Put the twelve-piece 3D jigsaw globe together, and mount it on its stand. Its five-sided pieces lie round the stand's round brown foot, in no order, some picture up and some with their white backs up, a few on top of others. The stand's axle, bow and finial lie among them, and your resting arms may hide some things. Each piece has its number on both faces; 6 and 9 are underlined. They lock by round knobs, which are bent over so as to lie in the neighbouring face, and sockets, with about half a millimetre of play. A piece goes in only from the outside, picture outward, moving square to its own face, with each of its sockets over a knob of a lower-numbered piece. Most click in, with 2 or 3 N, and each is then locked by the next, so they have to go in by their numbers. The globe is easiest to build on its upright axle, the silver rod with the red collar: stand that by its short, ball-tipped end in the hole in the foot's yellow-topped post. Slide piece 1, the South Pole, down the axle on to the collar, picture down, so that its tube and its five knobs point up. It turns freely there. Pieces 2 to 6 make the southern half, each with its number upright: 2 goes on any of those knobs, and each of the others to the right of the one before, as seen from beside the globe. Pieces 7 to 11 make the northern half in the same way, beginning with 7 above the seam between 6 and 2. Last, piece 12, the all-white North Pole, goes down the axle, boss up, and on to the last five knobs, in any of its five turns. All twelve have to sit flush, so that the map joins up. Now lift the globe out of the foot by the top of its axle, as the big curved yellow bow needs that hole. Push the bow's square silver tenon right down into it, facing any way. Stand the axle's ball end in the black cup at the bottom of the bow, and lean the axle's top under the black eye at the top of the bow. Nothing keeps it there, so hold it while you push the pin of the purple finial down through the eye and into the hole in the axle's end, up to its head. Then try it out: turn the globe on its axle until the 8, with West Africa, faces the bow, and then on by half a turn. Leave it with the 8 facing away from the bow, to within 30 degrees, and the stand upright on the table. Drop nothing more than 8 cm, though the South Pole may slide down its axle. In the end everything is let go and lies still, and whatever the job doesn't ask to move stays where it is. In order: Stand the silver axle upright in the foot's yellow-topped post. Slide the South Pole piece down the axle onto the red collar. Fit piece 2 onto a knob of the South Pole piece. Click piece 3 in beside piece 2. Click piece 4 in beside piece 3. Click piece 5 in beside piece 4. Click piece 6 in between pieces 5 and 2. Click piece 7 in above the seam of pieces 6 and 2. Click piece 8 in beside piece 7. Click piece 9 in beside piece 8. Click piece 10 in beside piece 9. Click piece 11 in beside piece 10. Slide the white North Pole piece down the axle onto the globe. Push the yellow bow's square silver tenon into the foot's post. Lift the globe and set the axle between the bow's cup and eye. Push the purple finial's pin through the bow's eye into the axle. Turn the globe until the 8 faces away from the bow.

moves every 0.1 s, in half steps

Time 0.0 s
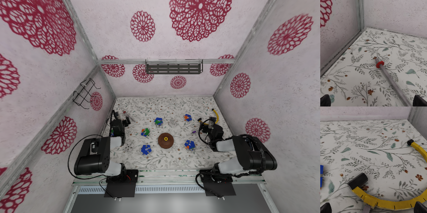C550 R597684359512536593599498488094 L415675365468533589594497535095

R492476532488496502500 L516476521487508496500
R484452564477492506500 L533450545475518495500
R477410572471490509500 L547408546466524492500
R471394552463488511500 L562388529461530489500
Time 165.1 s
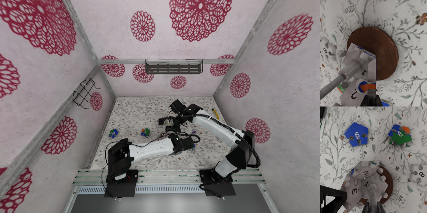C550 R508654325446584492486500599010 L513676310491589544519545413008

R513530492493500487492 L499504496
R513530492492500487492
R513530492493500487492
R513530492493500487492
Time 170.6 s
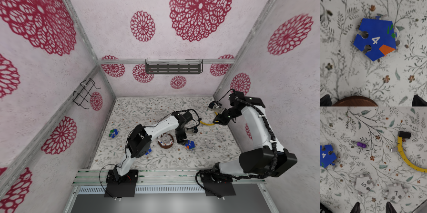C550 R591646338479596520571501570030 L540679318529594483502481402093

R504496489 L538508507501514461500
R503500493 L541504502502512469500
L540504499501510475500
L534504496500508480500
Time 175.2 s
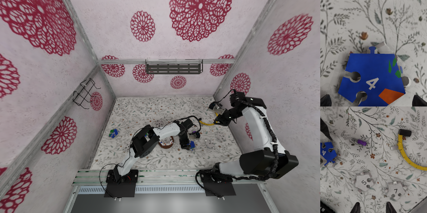C550 R591646337480596520570500571030 L552695315545586478493479403093

L507514497
L508516499
L508514499
L506510501
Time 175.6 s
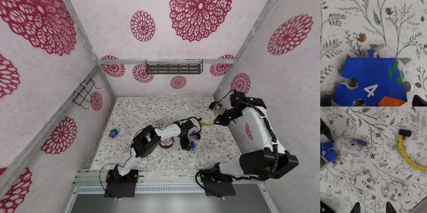C550 R591646337480596520570500571030 L553697314545586477493478403093

L502504502
hold
hold
hold
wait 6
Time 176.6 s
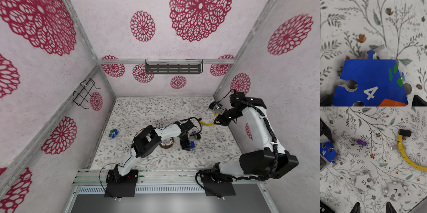C550 R591646337480596520570500571030 L554697314545586477493478403093

L500500502500500500460
L500500502500500500460
L500500502500500500460
L500500502500500500460
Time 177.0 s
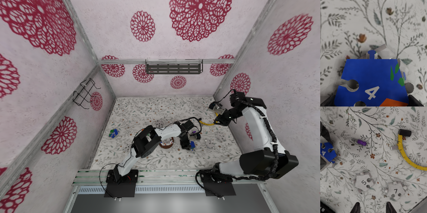C550 R591646337480596520570500571030 L554697314545586477493478403080

L500500502500500500460
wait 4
L500478502
L500458502
L500432512503496495490
L500408524508492488490
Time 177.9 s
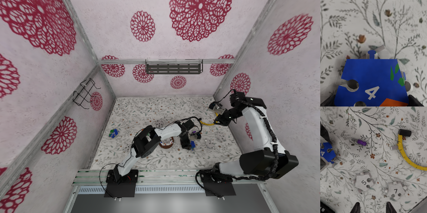C550 R591646337480596520570500571030 L554696314544587477493478403080

L500416522508492488490
L501394536515488481490
L503380548521482474490
L503384548521482472490
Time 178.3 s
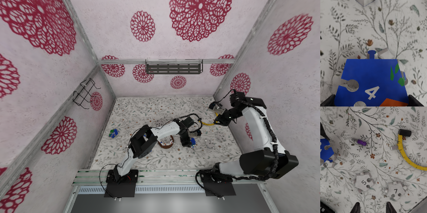C550 R591646337480596520570500571030 L553687318549585483497483402080

L499382551523480469490
L500384553524478467490
L499398547521480470490
L495388548524480467490
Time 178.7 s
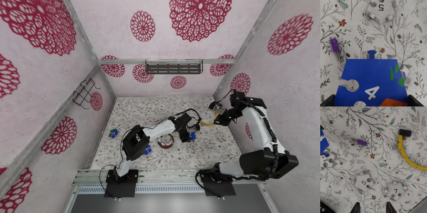C550 R591646337480596520570500571030 L552677323559581495504491401080

L493378550526478465490
L492384544524480465490
R471490508505506503500 L487376541524480463490
R443480513509510506500 L480376536526480463490
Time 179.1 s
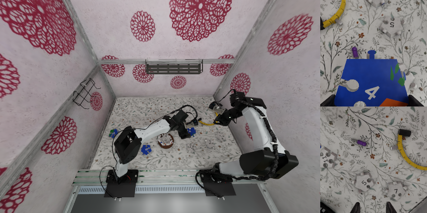C550 R591646337480596521571500570030 L550668328566575505511497401080

R424472516512512508500 L473378531524480465490
R415462514514516512500 L464374527526478463490
R416456510517522515500 L457370522527478460490
R422454508517522517500 L454378517527480460490
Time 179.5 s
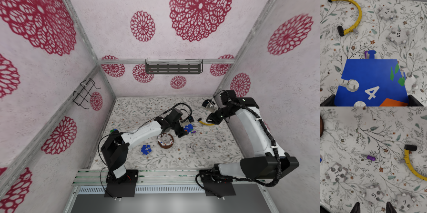C550 R578643339477594525573500568030 L544658329573567516520502402080

R421450505518522519500 L449380512527480460490
R421452503517522523500 L444382506527480458490
R421452503515522524500 L442388503527480460490
R420450497513520526500 L437390500527480458490
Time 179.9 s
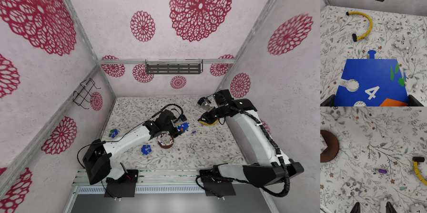C550 R564637338470590532578504562030 L533647328579555528529507405080

R419448493513520528500 L436392498528480456490
R423446492513520528500 L436400496527480458490
R424442486512518532500 L436404494527480458490
R425440481511518535500 L433406492528480456490
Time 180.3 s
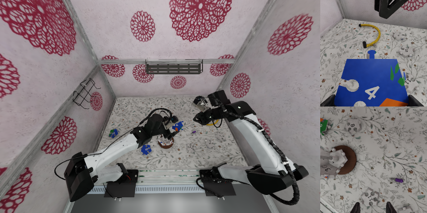C550 R553632335463586536580510558030 L524641326582544538537510408080

R428442483508516533500 L433412490526480456490
R427440477507516535500 L457422498524486465490
R426438473505514538500 L481428506519490472490
R432434472505514538500 L494440511516494479490
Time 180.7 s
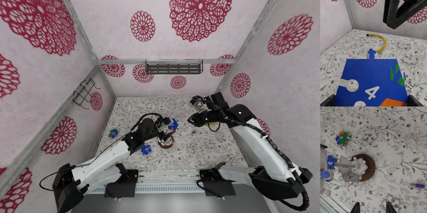C550 R541627328452580537581524554030 L517636324583531545544511411080

R433430466505512540500 L494452509513494483490
R436430465503512540500 L493456507512496486490
R441434468503510538500 L495458507512496486490
R458444481504510532500 L495460505512496486490
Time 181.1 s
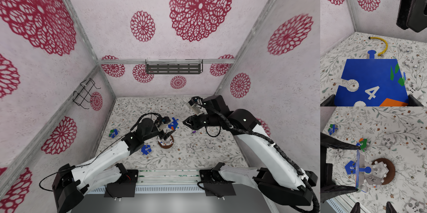C550 R532620321442573536578536551030 L516634325584528547546512412080

R467450486503510528500 L496466503510498488490
R469454487503508526500 L498476500507498493490
R471456485502506524500 L500488500
R473456487504504522500
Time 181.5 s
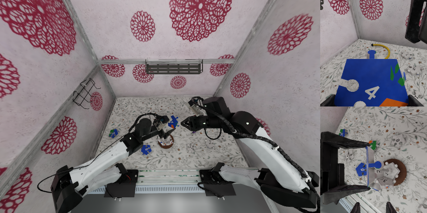C550 R528618318438570535576544547030 L516630325584522549548513413080

R478458490506504519500
R478458492508502519500
R480456493508502519500
R482456493510502519500
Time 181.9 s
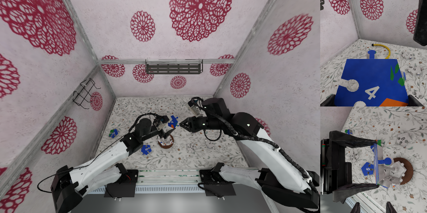C550 R526617316435568534575548545030 L516630325584522550548513413080

R480456492510502519500
R483458495510502519500
R488462500511502516500
R491466506510504512500
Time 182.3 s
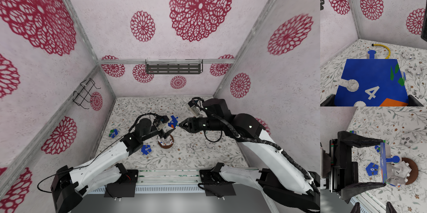C550 R525615314433566534573551545030 L516630325584522550548513413080

R491468506510502512500
R491470506510502510500
R491470506512502510500
R493474503510500508500
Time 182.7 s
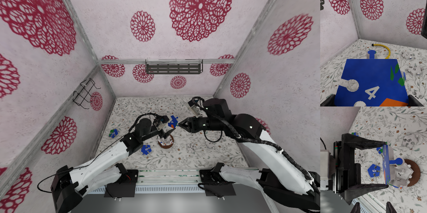C550 R524613314431564535572552546030 L516630325584522550548513413080

R497478505509502506500
R499486504507502503500
R501492504
R501498504
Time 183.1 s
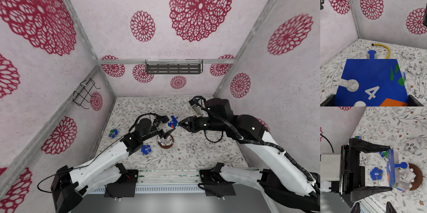C550 R524611314430561536571553547030 L516630325584522550548513413080

hold
hold
hold
hold
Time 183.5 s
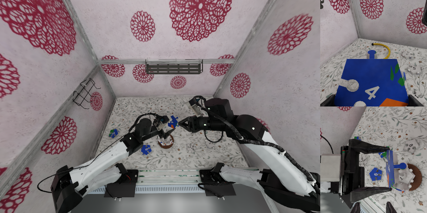C550 R524611315430561537571552547030 L516631325584523550548513413080

R508520519
R513538534500500502500
R516552542
R509546527500494500500
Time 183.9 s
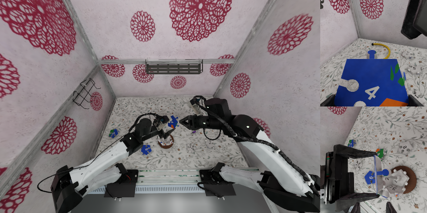C550 R527616320432562540573552544030 L516631325584523550548513413080

R497528515503490504500
R489520508505488503500
R485524507503490504500
R481526506500490502500
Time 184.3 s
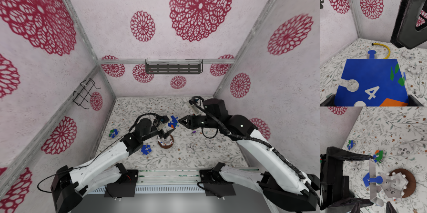C550 R526619322430560539571553546030 L516631325584523550548513413080

R480524504500492500500
R484520501500492500500
R484526503498494498500
R482532503495494497500
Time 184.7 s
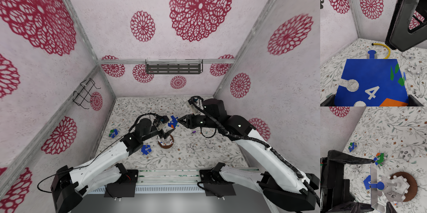C550 R525619323429558540570553547030 L516631325584523550548513413080

R482532503495494497500
R482534503495494497500
R482536503495496497500
R484532503495496497500
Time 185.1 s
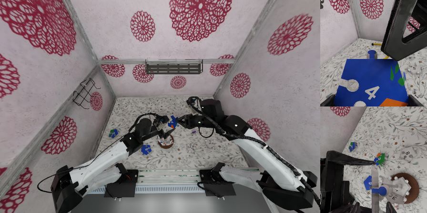C550 R523620324429558539570553549030 L516631325584523550548513413080

R488528502495496497500
R492526501495498497500
R496526501495498497500
R496526501495498495500
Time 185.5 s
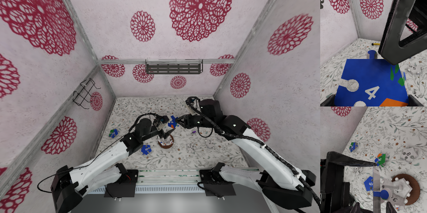C550 R522620324428557539569553549030 L516631325584523550548513413080

R496526499493498495500
R496522499495498497500
R498518498
R500508498
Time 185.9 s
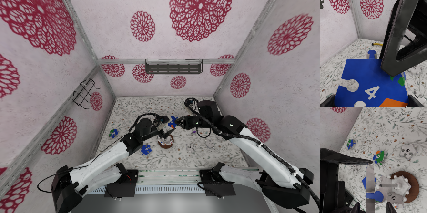C550 R522624324429560538570553548030 L516630325584523550548513413080

R498498498
R498496498
R498496498
R498496498
R500496498
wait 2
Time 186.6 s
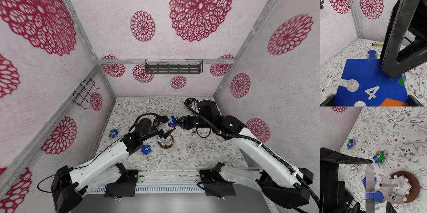C550 R522624324429560537570553548030 L516630325584523550548513413080

hold
R500498500500500500470
R500498500500500500470
R500498500500500500489
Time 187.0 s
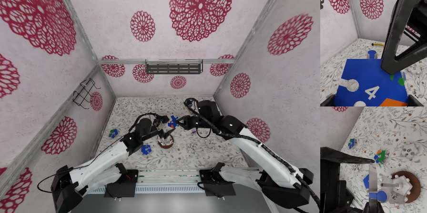C550 R521624324428560537569553549008 L516630325584523550548513413080

R502498502500502498493
R502498502500502498493
R502498502500502498493
hold
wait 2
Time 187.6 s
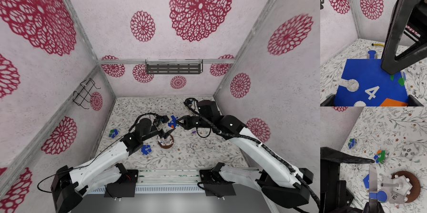C550 R521624324429560537569553549008 L516630325584523550548512413080

hold
hold
L500502500500500500515
L500502500500500500515
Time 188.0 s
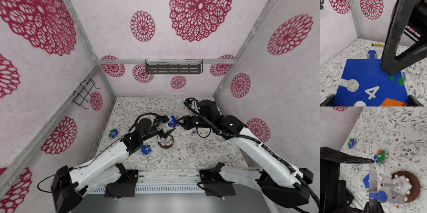C550 R521624324429560537570553549008 L516630325584522550548512413087

L498502500500500500513
hold
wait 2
L488500492
L475496484
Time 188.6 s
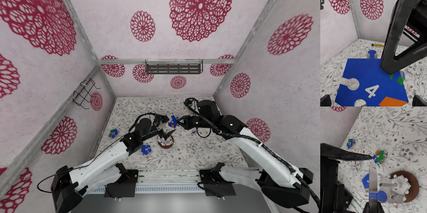C550 R522624324430560537570552548008 L516629325584522550548513413093

L465496476
L456504472
L458522471493502507500
L460534473490504512500
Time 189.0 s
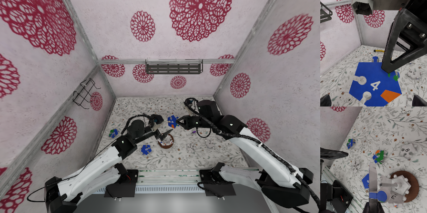C550 R522624324430560537570552548008 L510623322584516551550514414093

R520518486505500495493 L478532482478500514493
R540538474508500490493 L496526491468496516493
R549548468510500488493 L507520497464494517495
R557552467515500483493 L509504504464488513490
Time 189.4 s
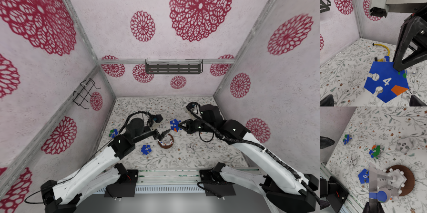C550 R525628321431562537572551548008 L508623321583523551550509414087

R558556471517500481493 L507506505460484514491
R554560476515500481493 L505512505460484514495
R554568476514500479493 L501520506464484513491
R556572475514500477493 L497528505466486513491
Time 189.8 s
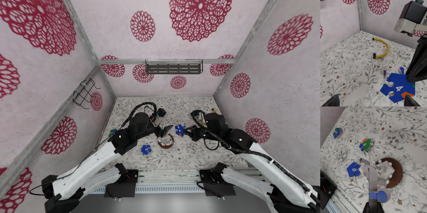C550 R534636315436564542575542551008 L510619322579534552555498417072

R553568478512500477493 L496532503470488512495
R553570480514498477493 L498530500472488511491
R555576479514498477493 L500528500472486511491
R551576480512498477493 L502524498474486511495
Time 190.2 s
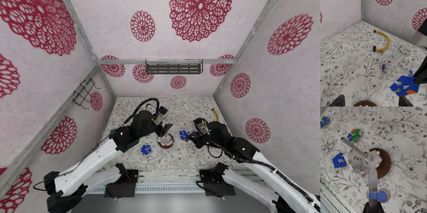C550 R540644311440567544577533554008 L511620323575541551559492420062

R552576482512500477493 L500530500472484511491
R552578484512500475493 L498536500468480514491
R550580486510500476493 L498540500468480514495
R535556493507500482493 L498548500464476517491
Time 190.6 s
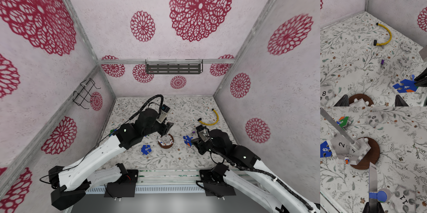C550 R548655307446569548579523556008 L513622323570551551565484426052

R522534498506500487493 L494558499461472520491
R513518504504500491493 L491568498460466524487
R511520504500500492493 L489574494460462526491
R511520504500500492493 L482576491463460529495
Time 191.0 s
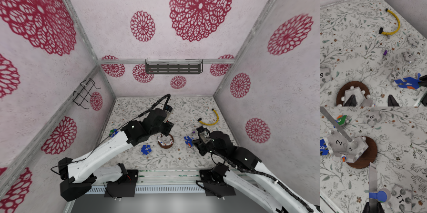C550 R549656307447569549579520557008 L515629323559564549576479438038

R511520502500500492493 L478576492465456529500
R508518500499500494493 L472572491469454532500
R506512501 L468568490473454531500
R504506501 L466554492481464528500
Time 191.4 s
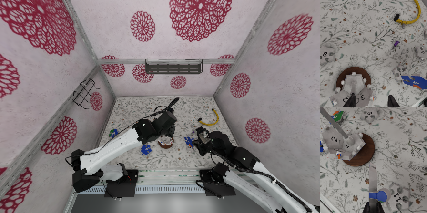C550 R550658307449570549580518557008 L515637322543576549587480455037

L464548493485464527500
L464542491489468527500
L468540490491470528500
L466538490493474526500
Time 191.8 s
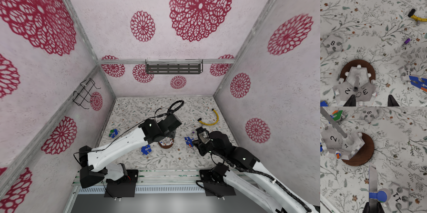C550 R550658307449571549580518557008 L514641321531581550593485467037

L464536493495474527500
L464534493495472527500
L466534490495472529500
L464532491497474529500
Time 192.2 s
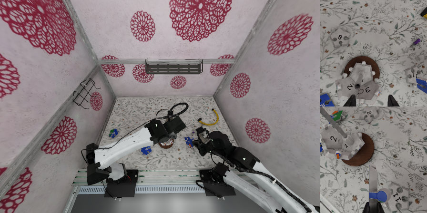C550 R550658307449570549580518557008 L514644321521583551597490477037

L462528491497480527500
L462520495498484523500
L465516496499488518500
L469514496499492518500
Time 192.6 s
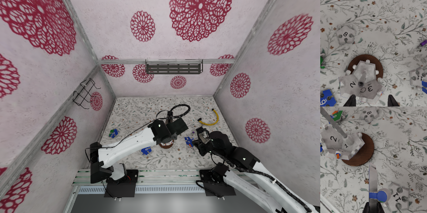C550 R550658307449570549580518557008 L513645321516584552598492482037

L471516495497494519500
L470516493497496519500
L475516495497496517500
L479512496498498513500
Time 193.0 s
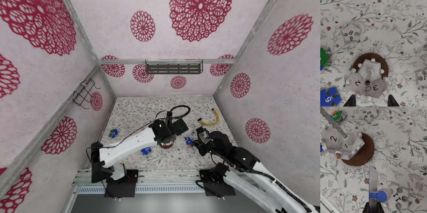C550 R550658307449570549580518557008 L510646320510585552599498484037

L487508496500498508500
L493504497
L498504498
hold
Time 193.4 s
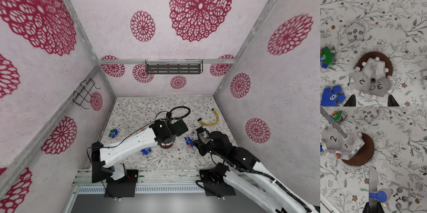C550 R550658307449570549580518557008 L509646320508585552599501485037

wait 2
L502514510
L503526518
L504534524
L504530520
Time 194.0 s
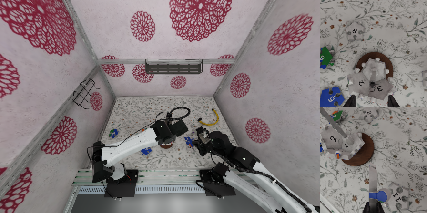C550 R550658307449570549580518557008 L509649321507585552599501485037

L506526519
L507520517
L507522515
L505524515
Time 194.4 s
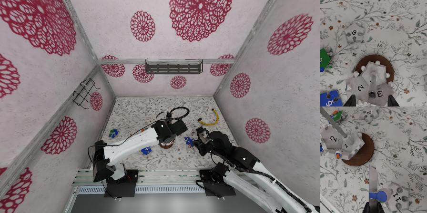C550 R550658307449570549580518557008 L510652323507585553599501486037

L505524515
L505524515
L507520513
L506516509
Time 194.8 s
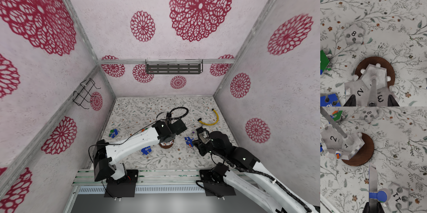C550 R550658307449570549580518557008 L510654325507585553599501486037

L505512505
L503510504
L502510502
L500512502
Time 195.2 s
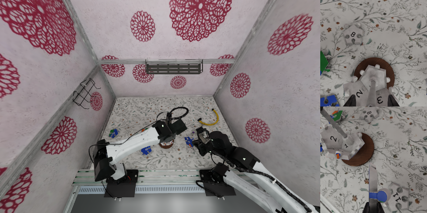C550 R550658307449570549580518557008 L510654325507584553599501486037

L502510500
L502506500
L504500499
hold
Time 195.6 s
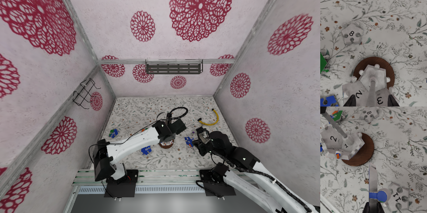C550 R550658307449570549580518557008 L511655325508585552599500484037

hold
hold
hold
L498498500500500498463
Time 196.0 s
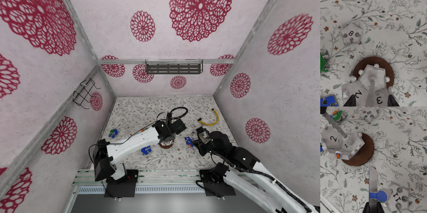C550 R550658307449570549580518557008 L511655325508585552599500484027

L498498500500500498463
L498498500500500500485
L500498498500500500492
L500498498500500500492
L500498498500500500492
L500498500500516500492
